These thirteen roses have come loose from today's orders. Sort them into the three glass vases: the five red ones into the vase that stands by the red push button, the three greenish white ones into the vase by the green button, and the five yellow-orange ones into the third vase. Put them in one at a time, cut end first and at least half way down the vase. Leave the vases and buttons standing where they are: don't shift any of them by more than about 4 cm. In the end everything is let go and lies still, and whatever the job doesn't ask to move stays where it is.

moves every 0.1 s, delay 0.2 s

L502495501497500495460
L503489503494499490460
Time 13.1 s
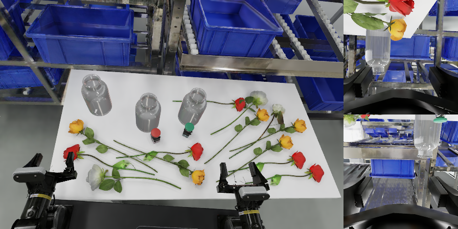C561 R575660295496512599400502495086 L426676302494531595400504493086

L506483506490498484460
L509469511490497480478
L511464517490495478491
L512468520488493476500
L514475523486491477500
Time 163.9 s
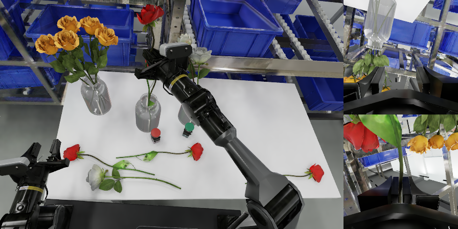C561 R496609358444517581418475448005 L425659306492525597403521487048

R499534500499500500496
R501536500499500500496
R502540500498501499496
R503540501
R504543500498501499496
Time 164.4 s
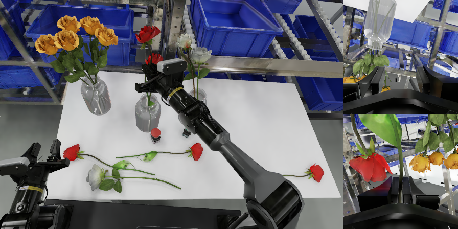C561 R496623357442518580419476447005 L425659306492525597403521487048

R505543499498501499496
R505541499
R504536499499501499496
R504530499
R503525499499500499496
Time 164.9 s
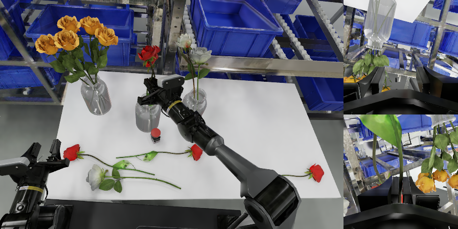C561 R498639356443522579418475448005 L425659306492525597403521487048

R503521499
R502517499
R502515499
R502514500
R502515499
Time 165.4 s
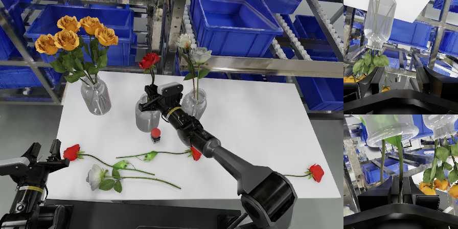C561 R498646355443523579418476448005 L425659306492525597403521487048

R502515499499500499496
R502515499
R502513499
R502510499499501500530
R501508500499501500530
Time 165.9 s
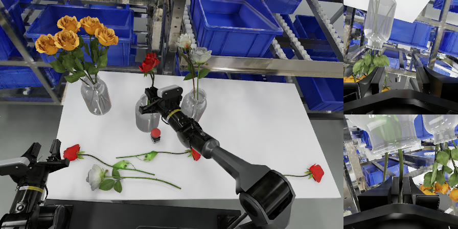C561 R498650355443523579418476448005 L425659306492525597403521487048

R501507500499501500520
R501507500
R501507500
R501507499
R501505499
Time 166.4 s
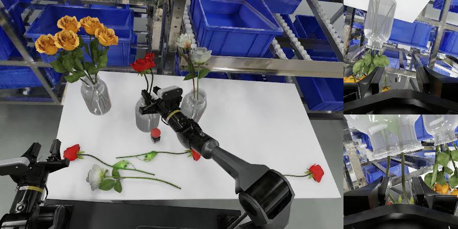C561 R499651355444523579418476448034 L425659306492525597403521487048

R501502500
hold
hold
hold
R509496488
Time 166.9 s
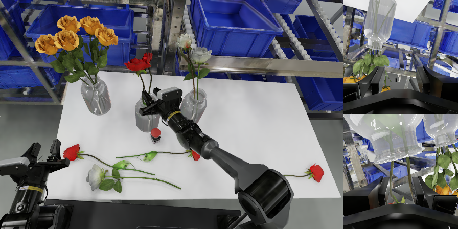C561 R499652355444524579418476449034 L425659306492525597403521487048

R519492476499500499500
R526491459498498496500
R527490448497497493500
R509509451494492484500
R490528459491488476500
R476542466489485472500
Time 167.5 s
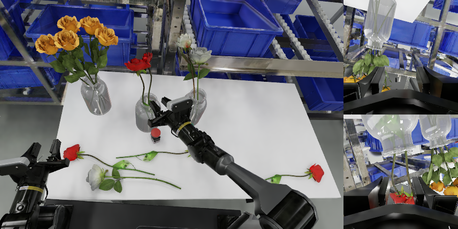C561 R506649342444529578417478448034 L425659306492525597403521487048

R472545469489484470500
R471545471489482471500
R472546470489482471500
R475546467490480470500
R478545465490479471500
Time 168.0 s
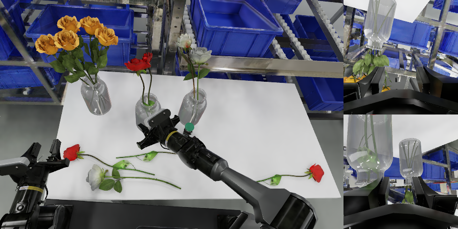C561 R496663327443558558427497432034 L425659306492525597403521487048

R482543462491478471500
R486541459490478472500
R490539456489478473500
R494538454488477473500
R499534453488477473500
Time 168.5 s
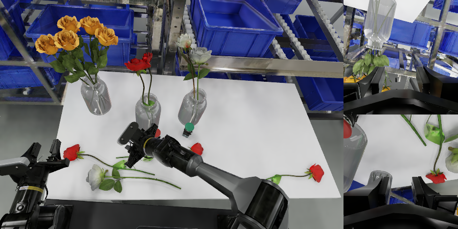C561 R485678314454582534453511412034 L425659306492525597403521487048

R503531453488477474500
R507526456489480476500
R510523459489482478500
R513519465490485481500
R515515469491487483500
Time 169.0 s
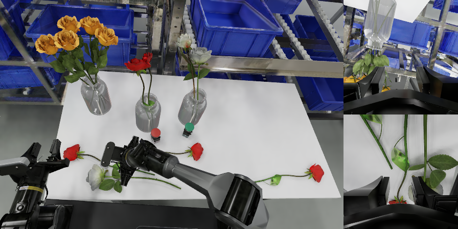C561 R480689298472595513486509401034 L425659306492525597403521487048

R515510477492492486500
R516507484494496489500
R516505488494499491500
R516505489495500492500
R516505489495500492500
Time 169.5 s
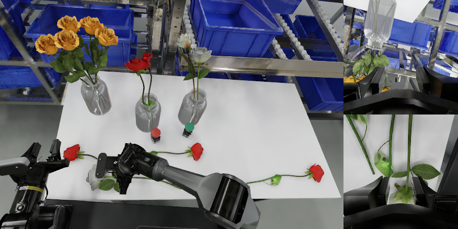C561 R479692292480598505499505400034 L425659306492525597403521487048

R516505489495500492500
R515504490495500492500
R513504492496500493500
R509503495497500495500
R505501497
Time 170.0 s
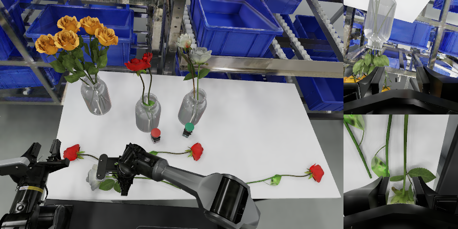C561 R481692290484599502500502400034 L425659306492525597403521487048

R502501499
hold
hold
hold
hold
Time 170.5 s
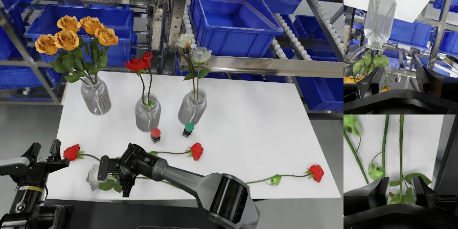C561 R483693289487599500500500400034 L425659306492525597403521487048

R498508501
R496516501
R495514501
R495515501
R496515500
R496515500501500502500
R498514500
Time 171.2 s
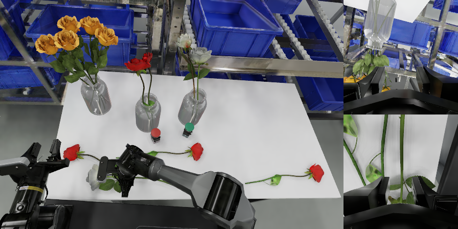C561 R481698290488599500500500400034 L425659306492525597403521487048

R499513500
R499511500
R499509499
R499509499
R499510499
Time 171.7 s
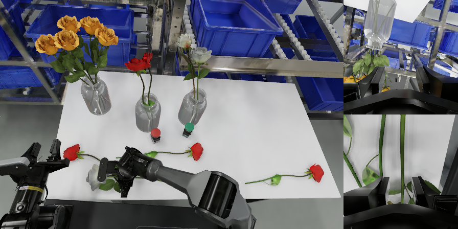C561 R481702290487599500499500400034 L425659306492525597403521487048

R499508500
R500505500501499501466
R500502500501499501466
R500501499501499501482
hold
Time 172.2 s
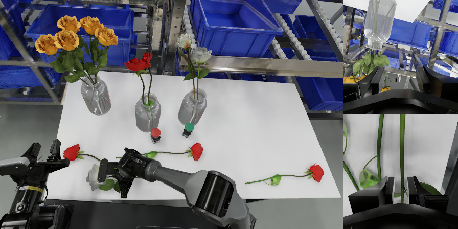C561 R480705290487599500499500400011 L425659306492525597403521487048

hold
hold
hold
hold
hold
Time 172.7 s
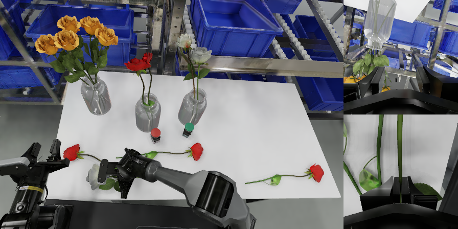C561 R480705290486599500499500400002 L425659306492525597403521487048

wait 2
R501486500
R500472500
R499452510502503504499
R495435522505507509499
R493427539508512516499
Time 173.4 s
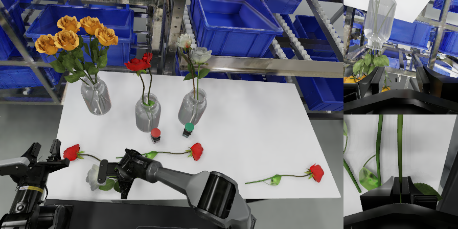C561 R480702289486599500500500400001 L425659306492525597403521487048

R493426551510516520499
R495429557511518522499
R495429560513519524499
R497427561514519525499
R500424562515519526499
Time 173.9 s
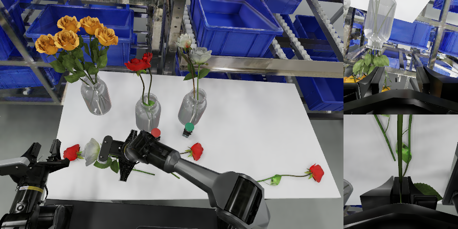C561 R479678304468594514484510402001 L425659306492525597403521487048

R505421561516518527499
R509419561517518527499
R514416558518518527499
R518414556518518527499
R523411553519518527499
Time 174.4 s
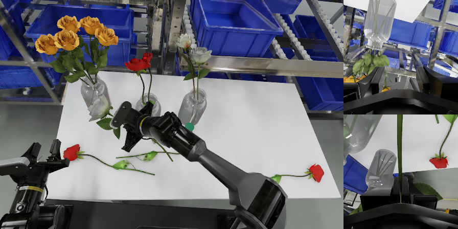C561 R483654325451578539458518411001 L425659306492525597403521487048

R528409551520517527499
R533408547521517527499
R538407544521516526500
R543407539522516525500
R547408536523516524500
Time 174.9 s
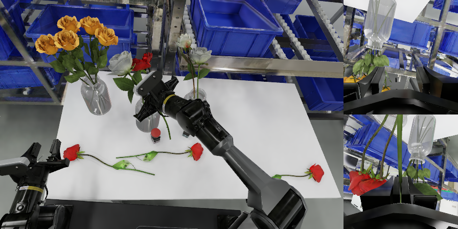C561 R495630343445554564435521427001 L425659306492525597403521487048

R553409532524516523500
R557411529525516522500
R561420526524517519500
R563429524523517516500
R559448523519515510500
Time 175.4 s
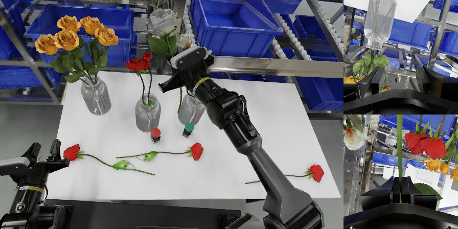C561 R515606355453526584417518448001 L425659306492525597403521487048

R554464522516513506500
R543477519512511503500
R535482516510509502500
R522479510510505502500
R512476506510502503500
